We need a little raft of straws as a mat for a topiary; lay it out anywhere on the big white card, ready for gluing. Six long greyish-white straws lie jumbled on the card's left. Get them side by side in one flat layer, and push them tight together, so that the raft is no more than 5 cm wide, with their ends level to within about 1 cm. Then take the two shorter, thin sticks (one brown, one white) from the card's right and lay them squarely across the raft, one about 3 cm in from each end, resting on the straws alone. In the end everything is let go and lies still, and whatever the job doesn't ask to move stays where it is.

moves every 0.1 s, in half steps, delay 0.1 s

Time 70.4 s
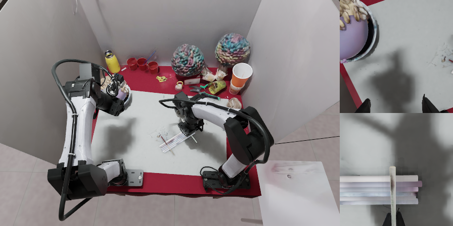C562 R517712333502600498584499554004 L441667346517593533590499456056

R496498502
R498498504
R498500502
hold
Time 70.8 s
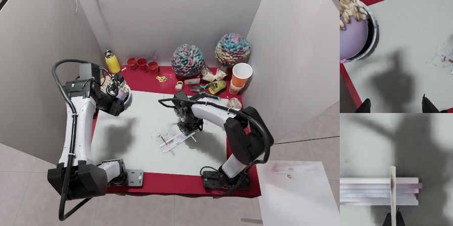C562 R516711333502600499583499555004 L441667346517593533590499456056

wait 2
R504514504
R506528510
R508530504
R512528493494502498498
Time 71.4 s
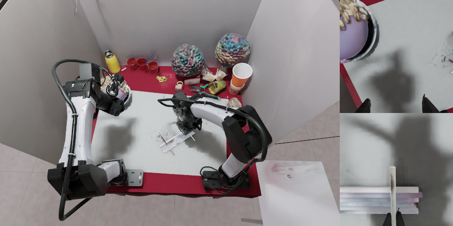C562 R515713336500600501583499556004 L441667346517593533590499456056

R517520489494502498498
R519516487494502496498
R519514485494502496498
R519514483494502496498
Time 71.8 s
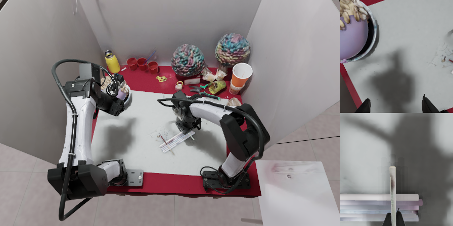C562 R514714337500600501583499556004 L441667346517593533590499456056

R519512483494502496516
R519512483494502496516
R515496489494502498510
R508478492
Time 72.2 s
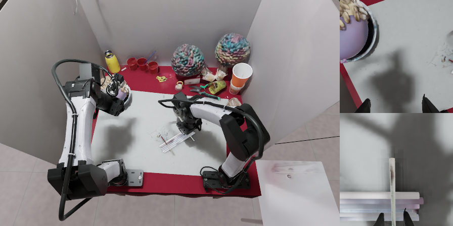C562 R516715335501600500583499556018 L441667346517593533590499456056

R504456498
R498434508506500504500
R505408518516500511516
R519392519523500515516
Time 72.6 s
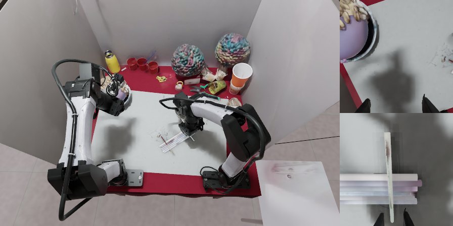C562 R519712332505600494583499555022 L441667346517593533590499456056

R543384516529500519524
R559382513533498521517
R568388505533496521508
R570400499529492519500
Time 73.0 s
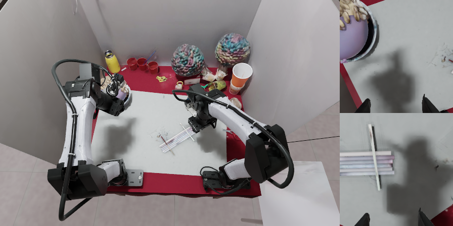C562 R530693333496600508586499552050 L441667346517593533590499456056

R558422497525490517500
R546434498523488515500
R520452499518488511500
R502466502512488507500
